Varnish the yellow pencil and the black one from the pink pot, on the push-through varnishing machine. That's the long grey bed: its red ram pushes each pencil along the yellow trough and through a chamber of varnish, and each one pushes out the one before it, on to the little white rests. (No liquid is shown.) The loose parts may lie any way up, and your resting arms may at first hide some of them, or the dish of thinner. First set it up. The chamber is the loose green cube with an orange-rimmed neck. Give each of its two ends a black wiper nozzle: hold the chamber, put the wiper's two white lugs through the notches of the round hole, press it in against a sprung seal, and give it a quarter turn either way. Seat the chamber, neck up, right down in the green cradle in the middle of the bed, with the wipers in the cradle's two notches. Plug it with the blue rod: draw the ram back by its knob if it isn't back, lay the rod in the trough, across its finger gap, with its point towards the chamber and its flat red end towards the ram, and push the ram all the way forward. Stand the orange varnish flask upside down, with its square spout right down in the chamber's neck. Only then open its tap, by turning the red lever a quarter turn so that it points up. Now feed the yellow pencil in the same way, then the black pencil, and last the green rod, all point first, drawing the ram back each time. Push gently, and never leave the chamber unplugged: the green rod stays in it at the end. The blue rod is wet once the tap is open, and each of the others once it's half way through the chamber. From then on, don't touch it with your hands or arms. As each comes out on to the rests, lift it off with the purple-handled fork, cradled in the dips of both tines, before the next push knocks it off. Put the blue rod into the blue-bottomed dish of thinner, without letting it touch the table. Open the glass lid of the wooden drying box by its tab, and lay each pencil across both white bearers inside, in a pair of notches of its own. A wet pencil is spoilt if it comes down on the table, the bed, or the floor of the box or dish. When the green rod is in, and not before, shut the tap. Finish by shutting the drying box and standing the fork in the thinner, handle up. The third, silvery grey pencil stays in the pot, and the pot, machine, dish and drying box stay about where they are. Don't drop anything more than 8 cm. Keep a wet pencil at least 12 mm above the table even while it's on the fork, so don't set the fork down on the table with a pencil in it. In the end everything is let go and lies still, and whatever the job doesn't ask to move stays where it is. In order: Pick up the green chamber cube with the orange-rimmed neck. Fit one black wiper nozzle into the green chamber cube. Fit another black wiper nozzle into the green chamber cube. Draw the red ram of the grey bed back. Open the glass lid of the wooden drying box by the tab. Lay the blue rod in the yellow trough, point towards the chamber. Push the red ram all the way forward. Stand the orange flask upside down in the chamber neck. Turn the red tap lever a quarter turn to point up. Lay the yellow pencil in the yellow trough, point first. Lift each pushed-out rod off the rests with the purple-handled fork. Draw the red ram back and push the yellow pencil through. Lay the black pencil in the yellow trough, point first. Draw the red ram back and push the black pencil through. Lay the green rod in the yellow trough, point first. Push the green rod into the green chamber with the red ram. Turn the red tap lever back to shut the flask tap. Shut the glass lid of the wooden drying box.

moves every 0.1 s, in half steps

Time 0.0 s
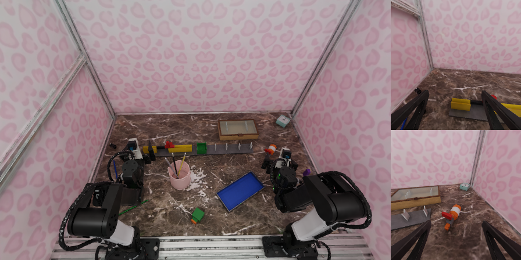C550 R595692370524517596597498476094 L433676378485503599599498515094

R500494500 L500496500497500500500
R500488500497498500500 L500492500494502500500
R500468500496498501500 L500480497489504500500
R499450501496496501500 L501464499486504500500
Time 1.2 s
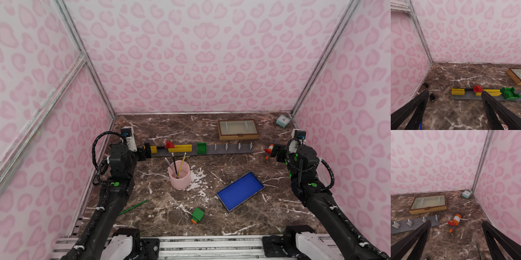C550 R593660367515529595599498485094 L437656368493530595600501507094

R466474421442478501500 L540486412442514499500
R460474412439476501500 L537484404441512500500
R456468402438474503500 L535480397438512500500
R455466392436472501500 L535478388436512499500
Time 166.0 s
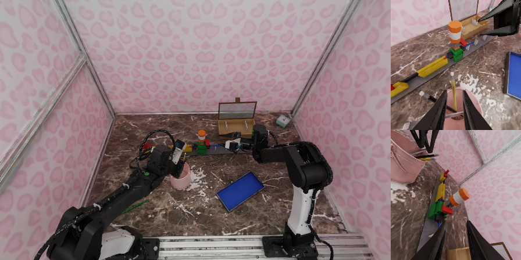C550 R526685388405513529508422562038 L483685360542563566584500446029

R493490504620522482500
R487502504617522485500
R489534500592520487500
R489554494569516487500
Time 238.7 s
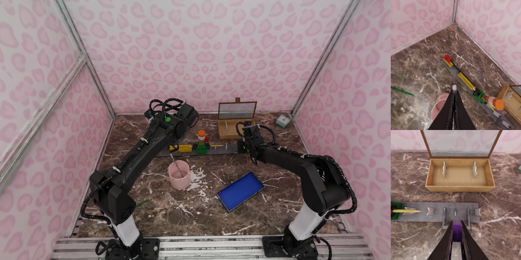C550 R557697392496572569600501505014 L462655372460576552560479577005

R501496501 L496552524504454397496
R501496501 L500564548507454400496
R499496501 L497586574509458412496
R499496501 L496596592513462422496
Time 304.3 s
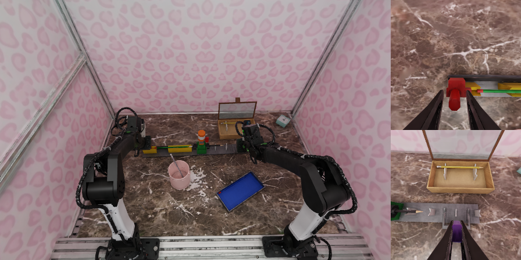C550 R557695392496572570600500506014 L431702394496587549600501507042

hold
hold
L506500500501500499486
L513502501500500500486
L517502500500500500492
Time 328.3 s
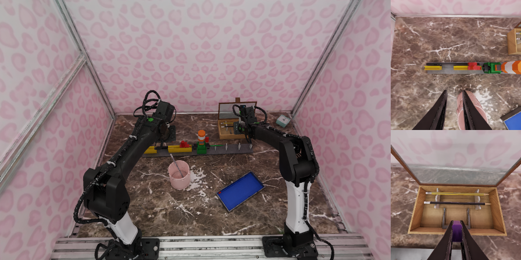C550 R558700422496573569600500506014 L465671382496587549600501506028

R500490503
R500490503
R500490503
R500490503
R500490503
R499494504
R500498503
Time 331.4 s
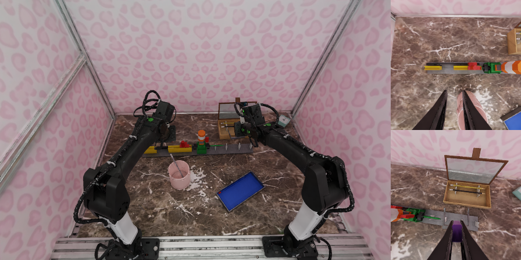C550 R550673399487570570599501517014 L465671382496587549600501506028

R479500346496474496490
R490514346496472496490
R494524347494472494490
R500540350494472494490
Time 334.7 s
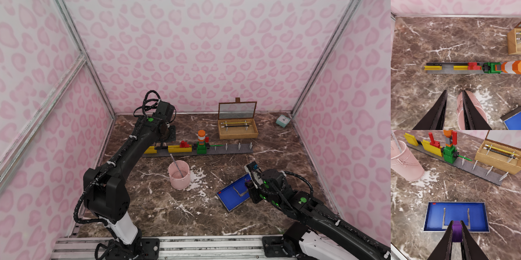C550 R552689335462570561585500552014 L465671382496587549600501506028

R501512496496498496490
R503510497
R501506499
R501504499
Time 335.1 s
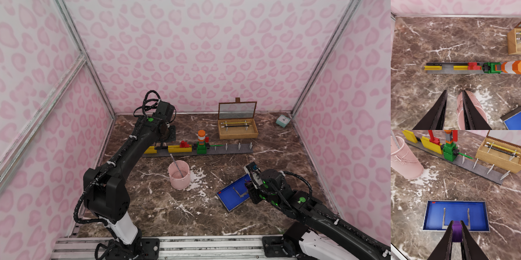C550 R552690335463571560585500553014 L465671382496587549600501506028

hold
R501508499
R501514499
R500526500
R497534503
R496534507
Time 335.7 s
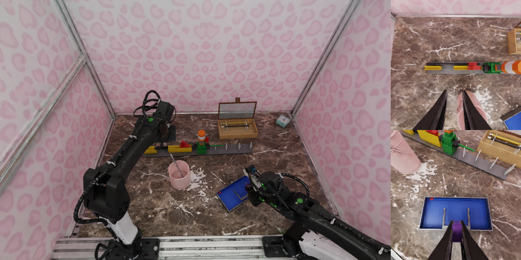C550 R553696333465574558585499553014 L465671382496587549600501506028

R494530508
R492518511507500504490
R492512511507500504490
R492504511507500504490
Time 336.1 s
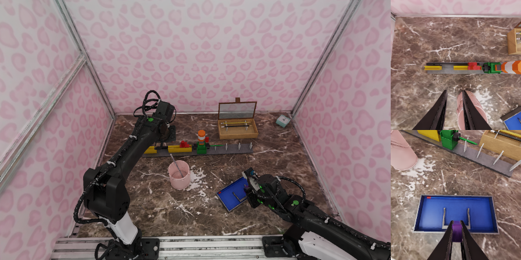C550 R552700334464573558585500553014 L465671382496587549600501506028

R494504508
R496504504
R499502501
hold
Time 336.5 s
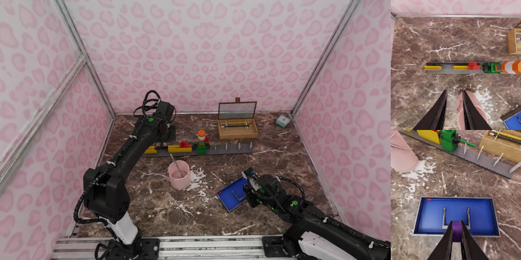C550 R552701334463572559585500553014 L465671382496587549600501506028

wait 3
R500502500500500500533
R500502500500500500533
R500502500500500500526
hold
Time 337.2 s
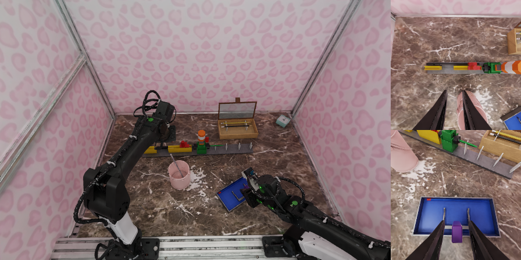C550 R552701334463571559585500553046 L465671382496587549600501506028

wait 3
R503496494
R506490492
R513478479
R520468469
R513452465494492494500
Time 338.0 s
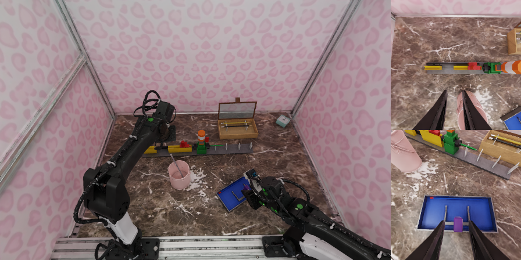C550 R553697332461570560584500554046 L465671382496587549600501506028

R503438466490482490500
R470422484487462487500
R446420494482444484500
R421424523480430486500
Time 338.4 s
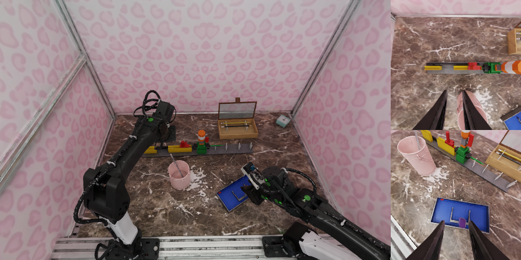C550 R547683332455573551573498568046 L465671382496587549600501506028

R407426545483424492500
R401434568489422503491
R400440581493422510491
R408450595497426520495
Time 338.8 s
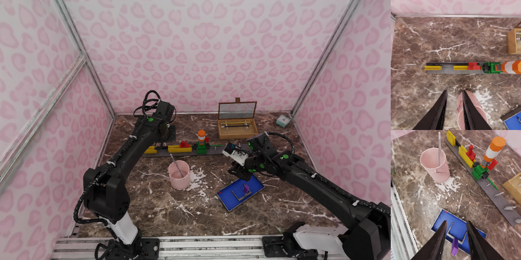C550 R532675348443577528547503588038 L465671382496587549600501506028

R412460605500428525500
R425482612501432530500
R435496613506434534500
R452514616508440540500
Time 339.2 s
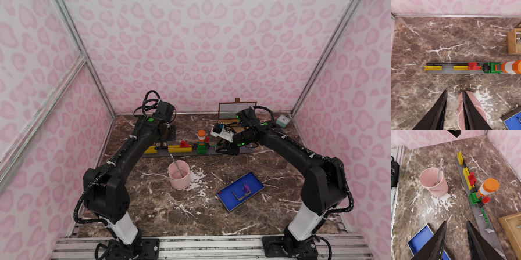C550 R522674369430571512522505597038 L465671382496587549600501506028

R466526616508444542500
R486538605508456540500
R496544592506466537500
R503532554501478527500
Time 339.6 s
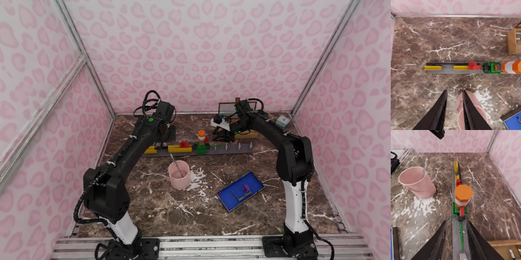C550 R519684393418557501500499600038 L465671382496587549600501506028

R501516530497484520500
R501500504494490514500
R499492496494492511500
R500496489490496507500
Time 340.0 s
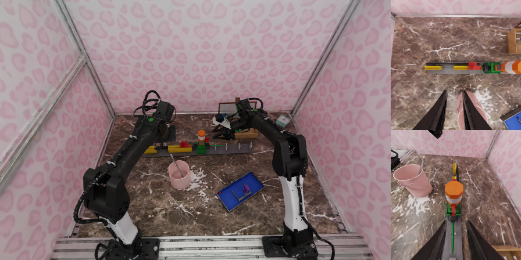C550 R519685397415552499496496600038 L465671382496587549600501506028

R500500489489496506500
R501500490489498506500
R501500490489498506500
R501500490489498506500
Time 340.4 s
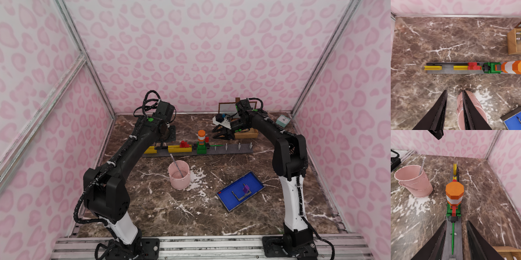C550 R519685397414552499496496600038 L465671382496587549600501506028

R501502490487498504500
R501502490489498503500
R501502490489498503500
R501502493490498504500
R501502493490500504500
R501502493489500503500
R501502493487500504500
R503502492489498503500
R503502492489498503500
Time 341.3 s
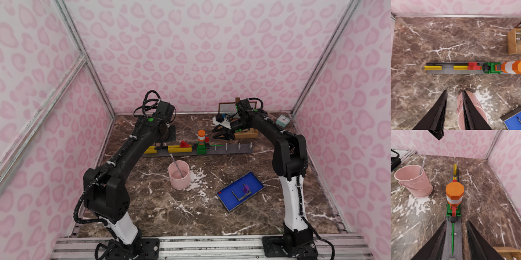C550 R519685397414552499496496600038 L465671382496587549600501506028

R503502492487500504500
R503504492487500504500
R503504492487500504500
R500504492487498504500
R500504492489498503500
R501504490489498503500
R503504492487500504500
R503504492487500504500
R503504492487500504500
R503504492487500504500
R501504490487498504500
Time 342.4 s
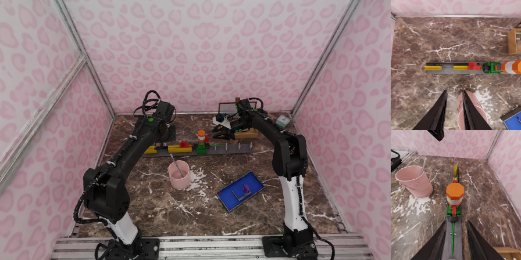C550 R519685397414551498495496600038 L465671382496587549600501506028

R500504492489498503500
R500506492489500503500
R501504493490500501500
R501504493492500503500
R501504493492500503500
R497506494492500503500
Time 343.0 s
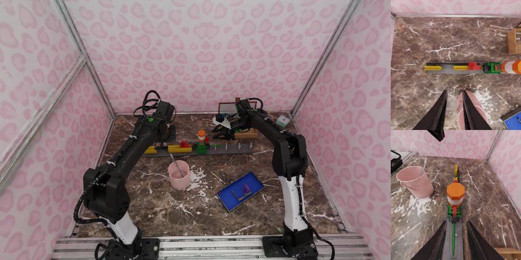C550 R519685397414551498495496600038 L465671382496587549600501506028

R493510493490500501500
R486518492490498501500
R479526490489498503500
R470534490489498503500
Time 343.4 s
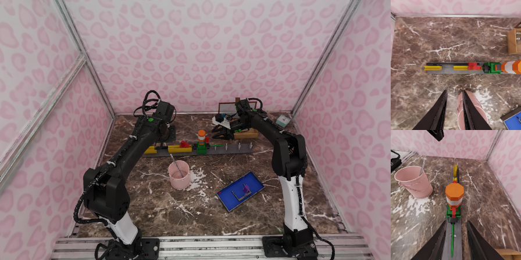C550 R518685397414551498495496600038 L465671382496587549600501506028

R463540489489498503500
R466540489489500500500
R469538491490500501500
R479532496490500501500
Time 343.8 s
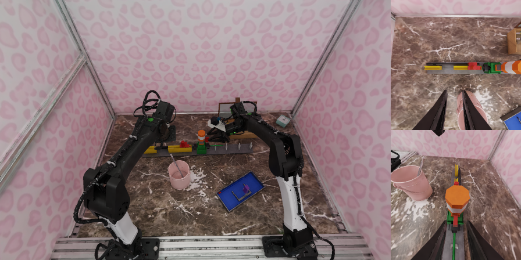C550 R513689396413550496494497600038 L465671382496587549600501506028

R486528497492502500500
R493524496490502499500
R496518493490502499500
R496516493490500499500
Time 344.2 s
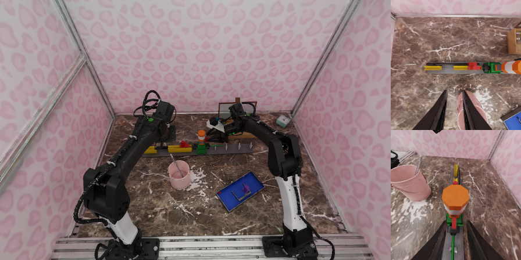C550 R512690397413549497494496600038 L465671382496587549600501506028

R494516492490500499500
R496516490490500499500
R496516490490500499500
R497516492490500499500
R497516492490500499500
R497516492490500499500
R497516492490500499500
R496516490490500499500
R497516492490500499500
R497512492493500499500
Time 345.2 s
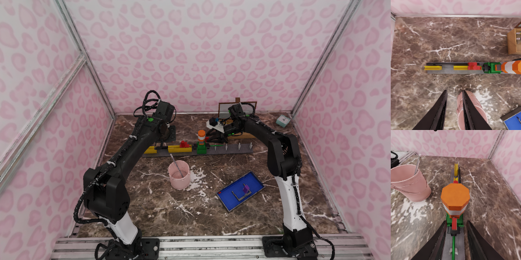C550 R512692396413549496495498600038 L465671382496587549600501506028

R499508493493500499500
R499506493494500500500
R499506493
R500506494
R500506494
R500504494
R499504493
R500504494
R500504494
R500504494
R500504494
R500504494
R500504494
R500504494
R499504496
R499502496
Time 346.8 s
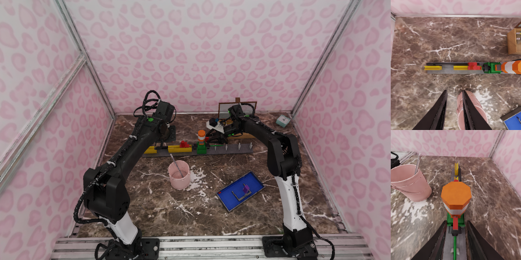C550 R512692396413550496495500600038 L465671382496587549600501506028

hold
hold
R499500496497498500462
R499500496497498500462
R499500499500500500484
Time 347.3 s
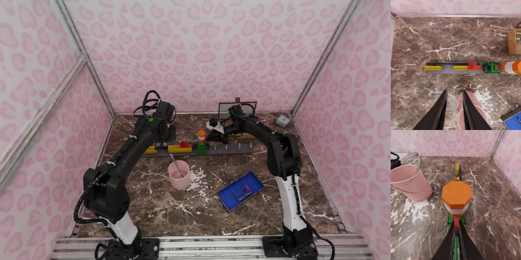C550 R512693395413550495495501600008 L465671382496587549600501506028

R497498500500500500492
R497500500500500500492
R497500500500500500492
R499498501506500500492
R499498504511498500492
R499496507524500501492
R496494510535500501492
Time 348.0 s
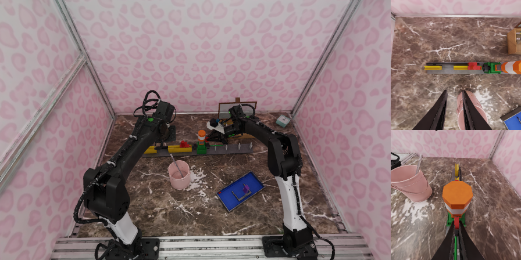C550 R512693395412548496495500600008 L465671382496587549600501506028

R496492510545500500492
R494490511551500500492
R494488511554502497492
R494488511555504496492
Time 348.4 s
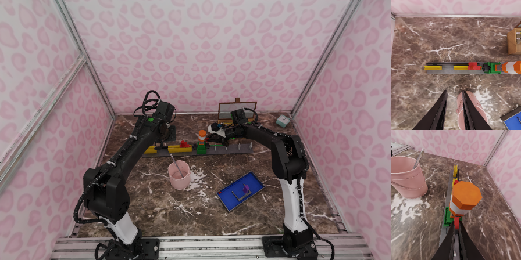C550 R512693395411545503495482598008 L465671382496587549600501506028

R494486511555504496492
R496486510555504496492
R496486510557504497492
R494486508557504497492
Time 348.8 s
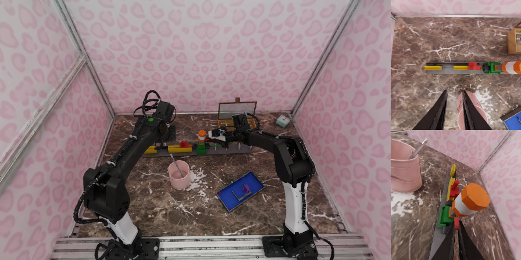C550 R512693394410542514495459591008 L465671382496587549600501506028

R494484508557506497492
R496484507554506497492
R496484507554506497492
R496484507552506499492
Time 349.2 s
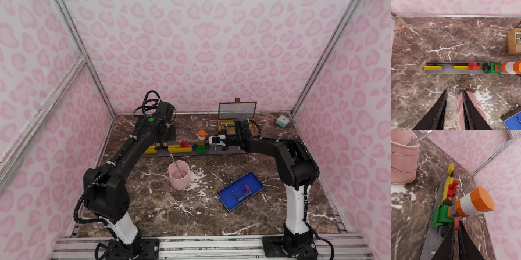C550 R512693393410538523496442581008 L465671382496587549600501506028

R497482506552506499492
R497482506554506500492
R497482506554506500492
R496482504554506500492
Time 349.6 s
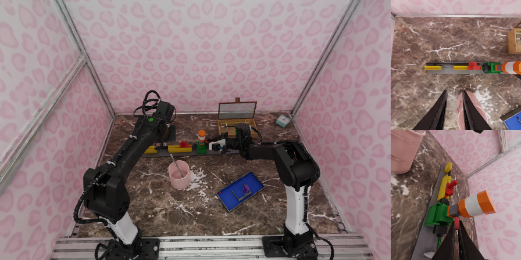C550 R512694392410530532497423564008 L465671382496587549600501506028

R497482503552506499492
R499482504552506501492
R499482504552504501492
R499482507554504503492
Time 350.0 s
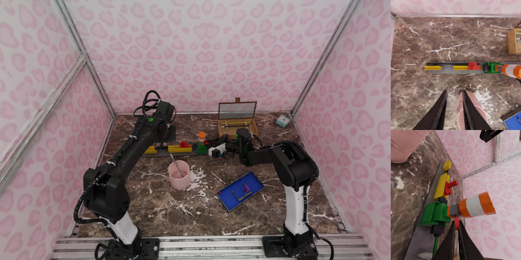C550 R512694391410522538498412547008 L465671382496587549600501506028

R499484507557504503492
R500484506557504503492
R499484504557506503492
R499484504557506503492
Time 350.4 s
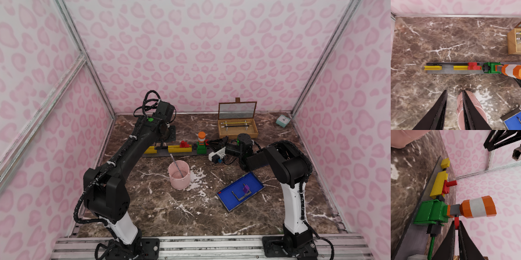C550 R512695391410512541499404527008 L465671382496587549600501506028

R500486503557506503492
R500488503557506503492
R500494503548506503492
R501500501541506501492
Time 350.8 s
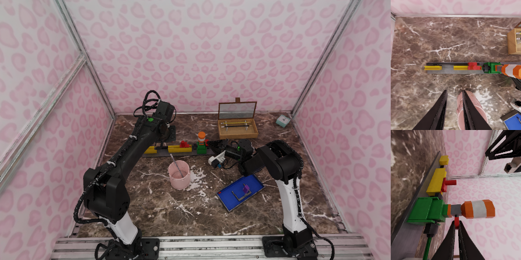C550 R512696390410502543501400505008 L465671382496587549600501506028

R500502503528506500492
R500504503520504500492
R500504503511504500492
R500504503507504499492
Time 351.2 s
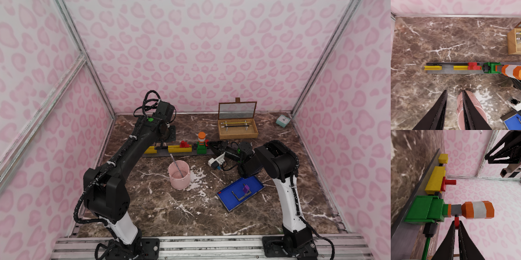C550 R512696390410497544501400496008 L465671382496587549600501506028

R499502504504504499492
R500504506
R500504506
R500502506
R499504504
R500504506
R500504506
R499504504
R500502506
R500504506
R500502506
R500504506
R499504504
R500502506
R500502506
R499504504
R500502506
R500504506
R500502506
R500502506
R500502506
R500504506
R500502506
R499502504
R500502506
R500502506503504500530
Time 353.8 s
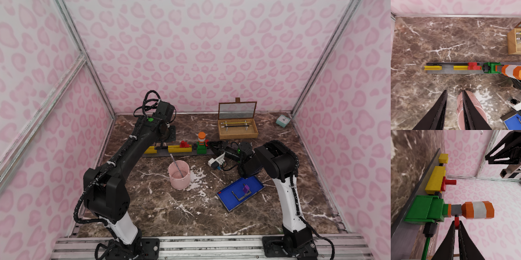C550 R512696390410497544501400495008 L465671382496587549600501506028

R500502506501504499530
R500502506503504500522
R503494506506504500500
R504490507506504500500
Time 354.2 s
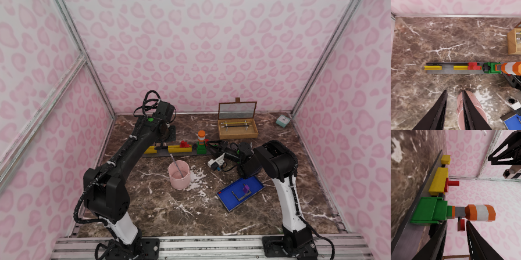C550 R512698390410499543500400497036 L465671382496587549600501506028

R504488507507504501500
R511488506507504501500
R520486503507504501500
R537486494506504503500
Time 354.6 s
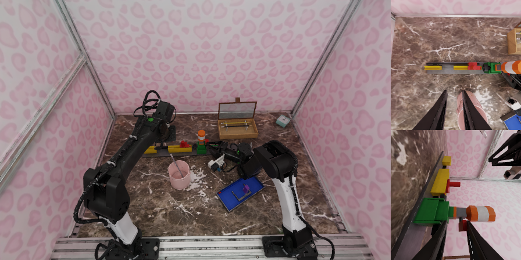C550 R512699388409500542499400498036 L465671382496587549600501506028

R551482486506504503500
R559460483508504503500
R561436482510504504500
R554408503500510508519
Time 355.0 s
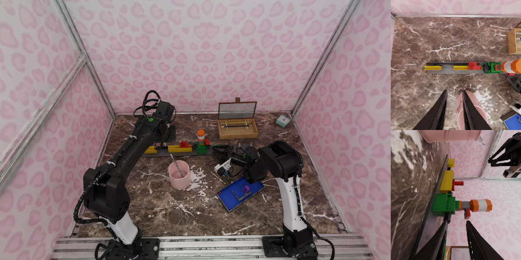C550 R520700384410503543498400503041 L465671382496587549600501506028

R545388523493514513519
R544394569467528524510
R548414602441540531500
R556430636422552541500
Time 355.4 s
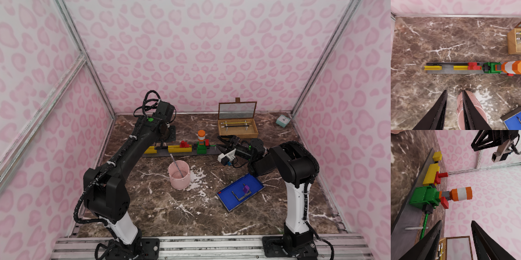C550 R525688392414503550508402519055 L465671382496587549600501506028

R566432654414560547500
R575424654415566551500
R582420647418570554500
R585416633422572555500
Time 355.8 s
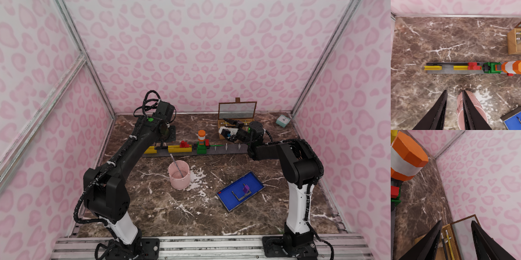C550 R531682411427510567532418548055 L465671382496587549600501506028

R588414622425574558500
R593416608431576558500
R598418595433578558500
R599434579438582557500
